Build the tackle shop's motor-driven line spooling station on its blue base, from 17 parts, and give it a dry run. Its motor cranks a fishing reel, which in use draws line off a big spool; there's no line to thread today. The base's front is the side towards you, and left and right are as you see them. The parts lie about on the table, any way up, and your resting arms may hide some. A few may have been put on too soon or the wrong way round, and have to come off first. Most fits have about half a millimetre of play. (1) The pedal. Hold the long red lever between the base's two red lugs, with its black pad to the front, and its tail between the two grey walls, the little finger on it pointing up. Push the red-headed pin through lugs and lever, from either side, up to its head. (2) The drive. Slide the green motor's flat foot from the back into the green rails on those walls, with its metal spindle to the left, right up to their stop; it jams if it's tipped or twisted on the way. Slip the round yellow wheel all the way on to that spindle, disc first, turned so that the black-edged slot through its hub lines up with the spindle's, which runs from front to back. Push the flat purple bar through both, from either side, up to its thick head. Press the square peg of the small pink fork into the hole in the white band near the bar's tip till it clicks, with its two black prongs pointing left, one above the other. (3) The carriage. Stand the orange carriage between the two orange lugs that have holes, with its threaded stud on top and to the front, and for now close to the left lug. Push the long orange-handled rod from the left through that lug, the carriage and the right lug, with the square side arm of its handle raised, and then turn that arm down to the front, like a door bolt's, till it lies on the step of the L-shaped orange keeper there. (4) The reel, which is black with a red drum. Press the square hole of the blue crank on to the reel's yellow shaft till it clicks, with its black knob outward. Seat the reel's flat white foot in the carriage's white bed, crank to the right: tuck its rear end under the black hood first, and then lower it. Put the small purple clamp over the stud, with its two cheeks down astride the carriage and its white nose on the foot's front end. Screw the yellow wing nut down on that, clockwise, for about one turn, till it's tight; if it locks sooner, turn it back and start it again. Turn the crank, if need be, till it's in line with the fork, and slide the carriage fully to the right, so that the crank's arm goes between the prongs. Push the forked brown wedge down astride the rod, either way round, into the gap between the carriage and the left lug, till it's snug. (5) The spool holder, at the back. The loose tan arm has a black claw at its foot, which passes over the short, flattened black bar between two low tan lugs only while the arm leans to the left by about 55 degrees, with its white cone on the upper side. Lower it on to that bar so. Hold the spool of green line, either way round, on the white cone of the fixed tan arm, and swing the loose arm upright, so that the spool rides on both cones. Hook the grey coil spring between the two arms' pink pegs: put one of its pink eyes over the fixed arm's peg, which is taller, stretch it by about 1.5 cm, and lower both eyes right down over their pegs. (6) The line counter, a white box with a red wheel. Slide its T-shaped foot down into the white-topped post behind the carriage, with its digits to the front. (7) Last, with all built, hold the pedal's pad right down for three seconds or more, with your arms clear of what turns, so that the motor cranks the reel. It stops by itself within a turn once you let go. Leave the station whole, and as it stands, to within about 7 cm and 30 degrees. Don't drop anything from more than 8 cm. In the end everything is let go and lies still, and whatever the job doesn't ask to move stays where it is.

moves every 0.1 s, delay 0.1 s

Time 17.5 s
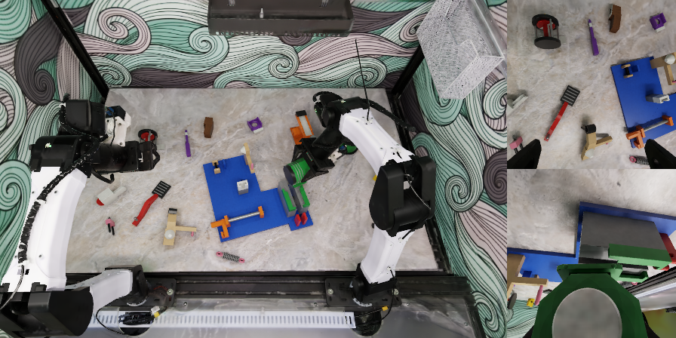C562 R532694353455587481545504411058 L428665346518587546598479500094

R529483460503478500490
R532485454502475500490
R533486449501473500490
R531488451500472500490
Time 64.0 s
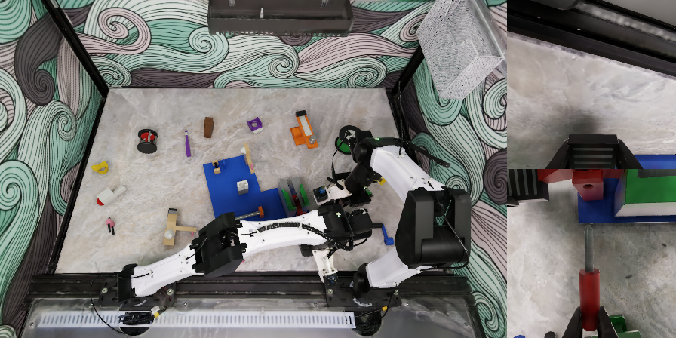C562 R562709333481597484472511595014 L541717307497600510404500474040

L500502502494499498490
L500502501495499499490
L500502500496500499490
L500501499497500499490
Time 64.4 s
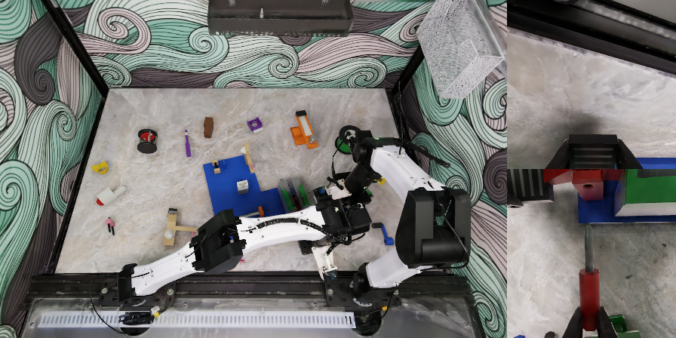C562 R562709333481597484472511595014 L541718308498600506404500473040

hold
hold
hold
hold
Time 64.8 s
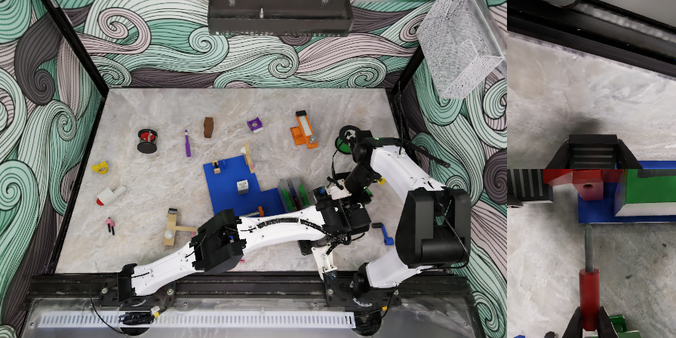C562 R562709333481597484472511595014 L541718307499600504404500473040

hold
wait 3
R498502499498500499490
R497504498497501498490
R495505497495501498490
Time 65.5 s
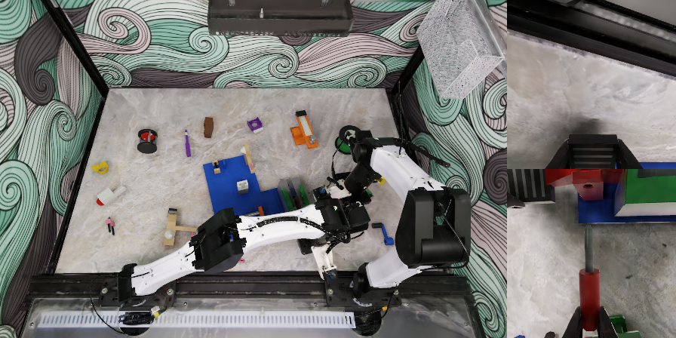C562 R562710333481597483472511595014 L541718307499600503404500473040

R495506497495501498490
R495505497495501498490
R495505496495500497490
R495505496495500497490
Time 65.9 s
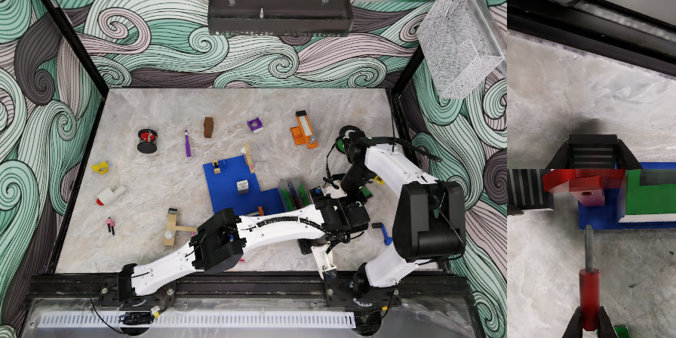C562 R560712333482596479473516595014 L541718307499600503404500473040

R495505496494500497490
R495505496495500498490
R495503496497500498490
R495501494
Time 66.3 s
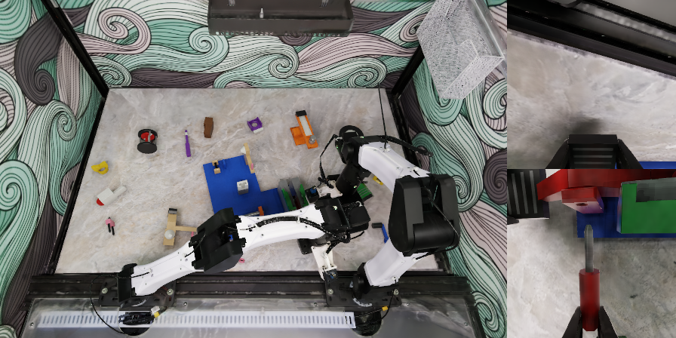C562 R558714332483595475473520594014 L541718307499600503404500473040

R495501494
R497501495
R499501496
R500501496
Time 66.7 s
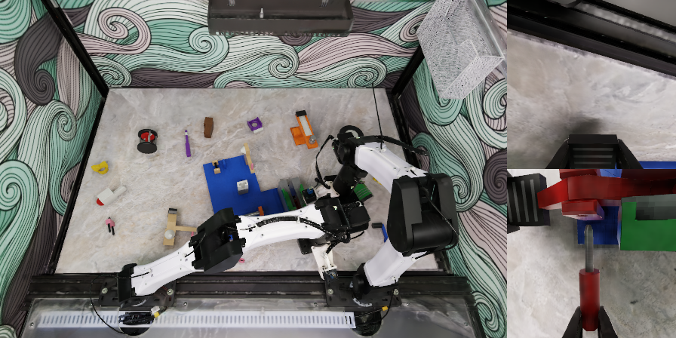C562 R557714332484595475473520594014 L541718307499600503404500473040

R500500496
R501500496
R500500496
R500500496
R501501496
R501500496
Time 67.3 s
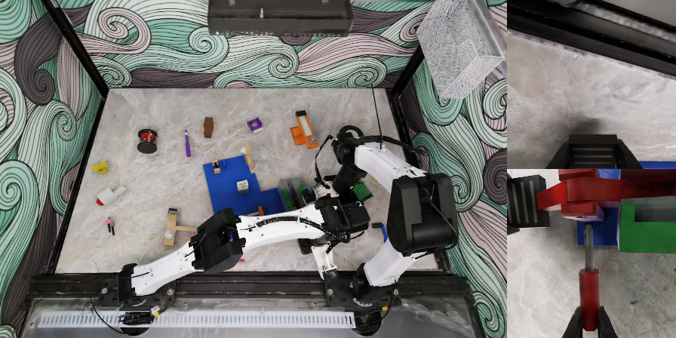C562 R556714332484595474473521594014 L541718307499600503404500473040

R501500496
R501500498
hold
hold
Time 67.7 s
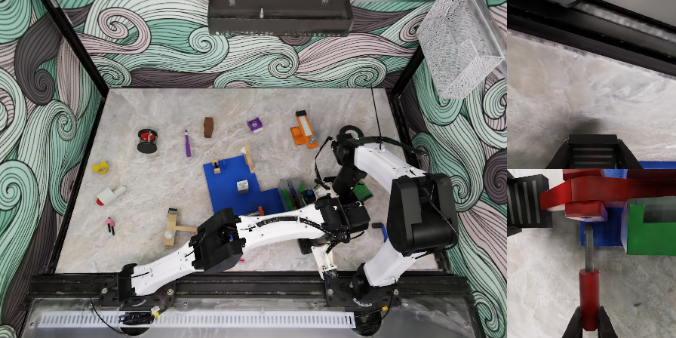C562 R557714331484595474473522594014 L541718307499600503404500473040

hold
R500498499500500501490 L500500499499500500490
R499497498499500502490
R499497498
R499498498
R499499499
R498499500
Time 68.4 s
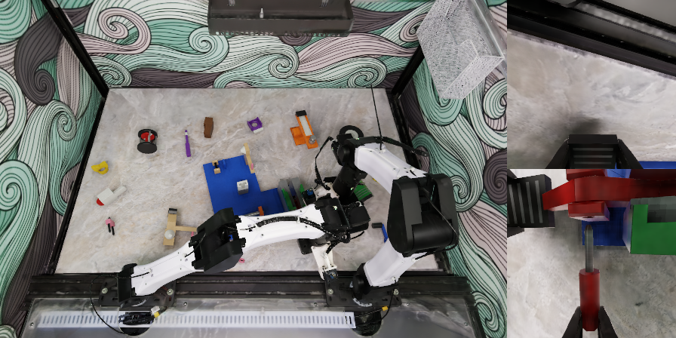C562 R557714331485595473473522594014 L541718307499600503404500473040

R497499500
R497499500
R498499501
hold
hold
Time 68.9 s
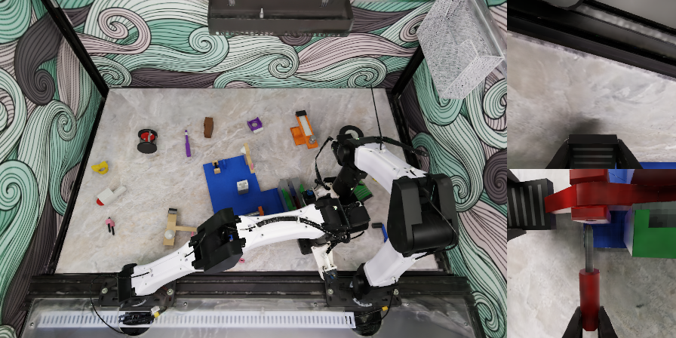C562 R556714330483595473473522594014 L541718307500600503404500473040

hold
hold
hold
hold
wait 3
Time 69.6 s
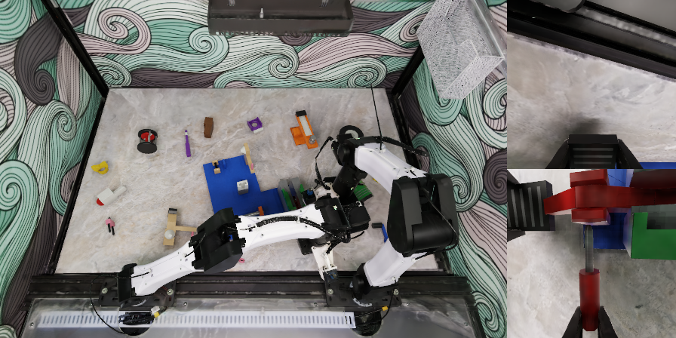C562 R556714331483595473472522594014 L541718307500600502404500473040

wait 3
R499501500 L500501501499499500490
R498500499498500499490
R497500499
R497501499 L500503500
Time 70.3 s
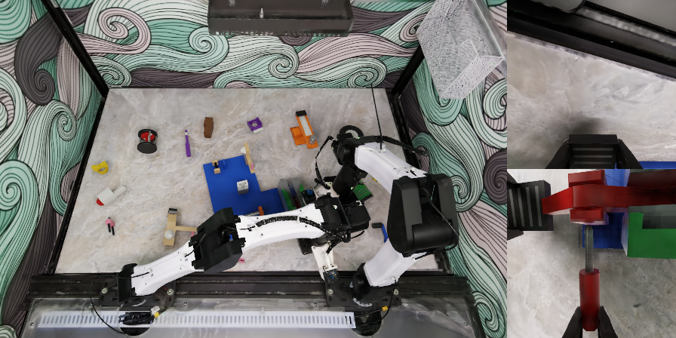C562 R556713331483595473472522594014 L541717307500600502404500473040

R497502497 L500503500
R497502496 L500503500
R496502496 L500503500
R496502496 L500503500
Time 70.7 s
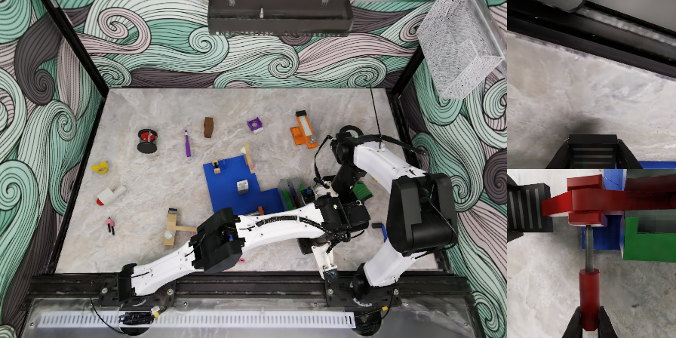C562 R555713331483595473472522594014 L541717307500600502404500473040

R494502496499501500490 L500503500
R492502495498501501490 L500503500
R490502495 L500503500
R489502495498501503490 L500503500
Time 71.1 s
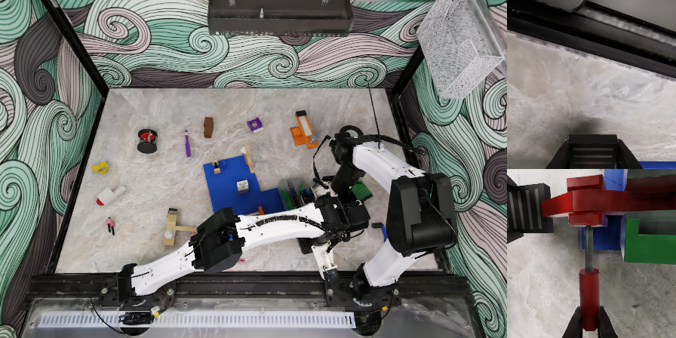C562 R555713331485595473472522593014 L541717307500600501404500473040

R487502494498502504490 L500503500
R486501494498502505490 L500503500
R484501494498502505490 L499503500
R482501493498502506490 L500502500
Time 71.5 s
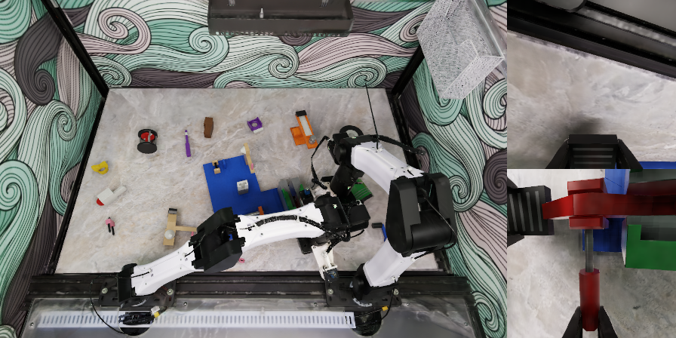C562 R555713331485595472472523593014 L541717307500600501404500473040

R482501493498502506490 L500502500
R482501493498502506490
R483500494498502506490
R484500494498502506490
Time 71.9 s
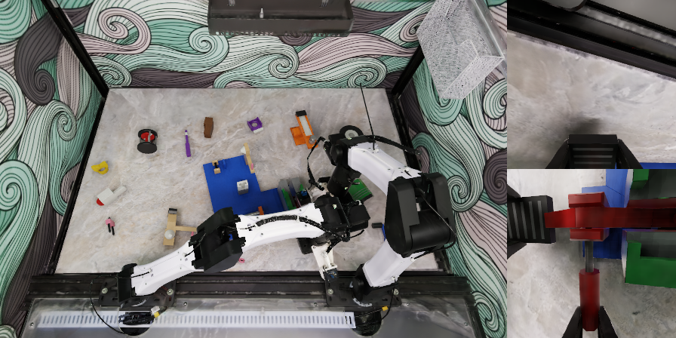C562 R553713330486595472472523593014 L541718307500600501404500472040

R484500494498502506490
R483500494498502506490
R482500494498502507490
R481500493498502507490
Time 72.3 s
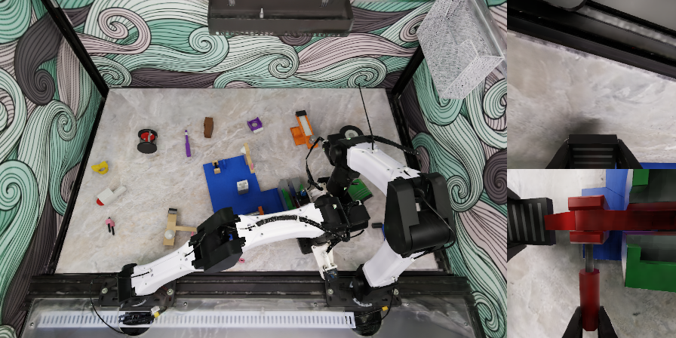C562 R553713330486595472472523593014 L541718307500600501404500472040

R479500493498502507490
R477500493498502507490
R500500500500500500490 L500500500
R500500500
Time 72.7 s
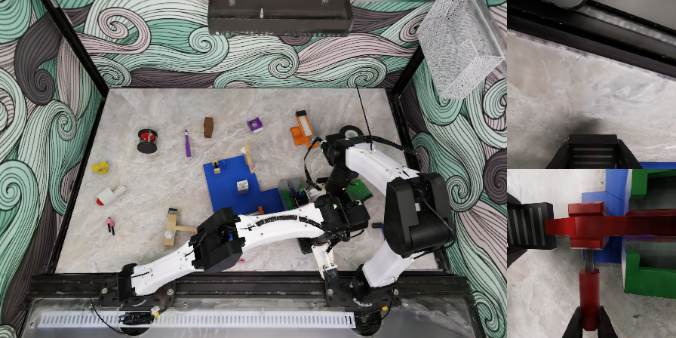C562 R551713330487595472472523593014 L541718307500600502404501472040

R503500500
hold
hold
L500500500500500500514
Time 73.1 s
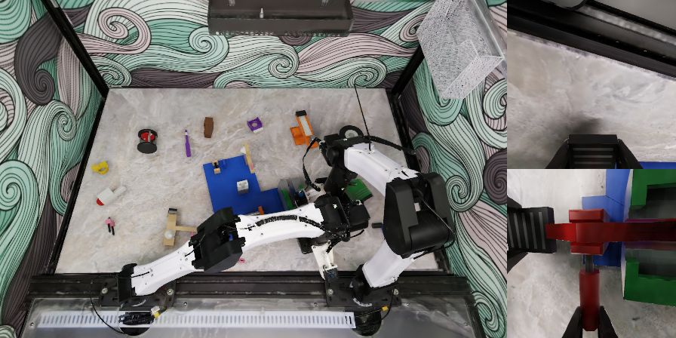C562 R551713330486595472472523593014 L541718307500600502404500472040

L500499499500500500512
L500500499500500500511
hold
L502499500
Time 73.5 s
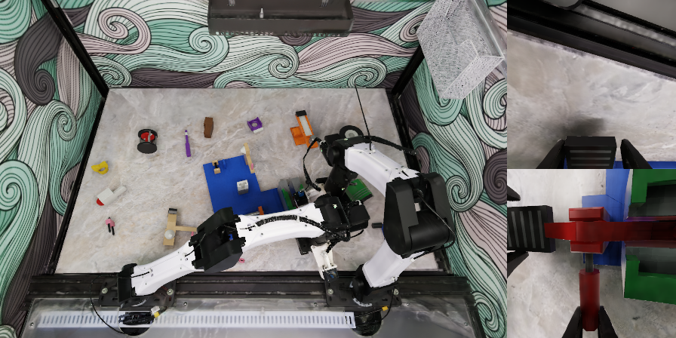C562 R551713330486595472472524593014 L540718307499600501404499472050

L502500500
R497500498499502503490 L502500500
R494501497498503507490 L502500500
R494501497498503507490 L502500500
R491501496498502507490
R488500496498501505490
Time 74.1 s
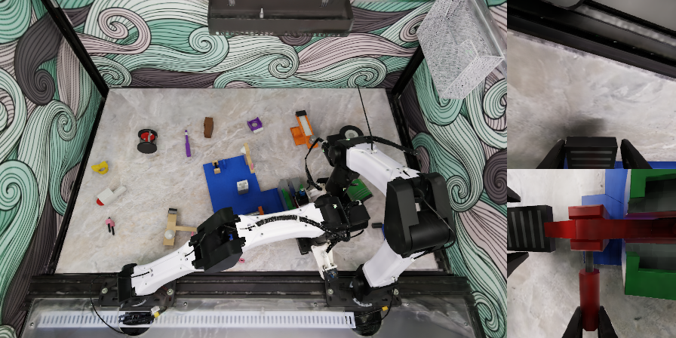C562 R552714329484595471473524593014 L541718307499600501404500472050

R487500496498501505490
R486500495499501505490
R485500495499502505490
R483500495499502505490
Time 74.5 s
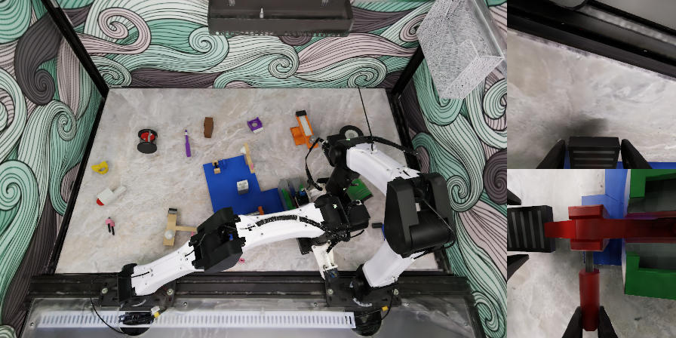C562 R551714329484595471473524593014 L541718307500600502404501472050

R482500495499501505490
R483500495499501505490
R484500495499501505490
R486500495499501505490
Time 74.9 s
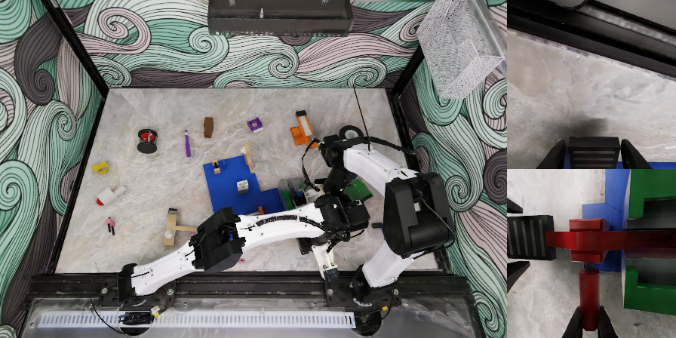C562 R549714329484594471473524593014 L541718307500600502404500472050

R487500496499501505490
R488500496499501505490
R488500496499501505490
R488500496499501505490
